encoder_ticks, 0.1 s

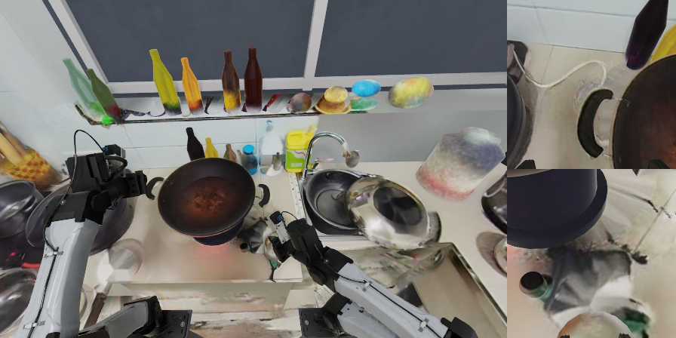R joints 37 49 26 -14 0 0, 229 -105 125, 63 48 -61, 61 -79 0, 31. L joints 10 65 79 -50 1 0, 324 335 326, 80 12 -59, 16 -99 1, 70. Camera -104 -49 812, 69 1 -72, -1 -100 -3
2473,2605,2340,1890,2048,2049,31,2164,2791,2943,1482,2057,2050,70

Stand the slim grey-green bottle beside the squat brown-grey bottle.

2473,2605,2340,1890,2048,2048,15,2164,2791,2943,1482,2057,2050,70
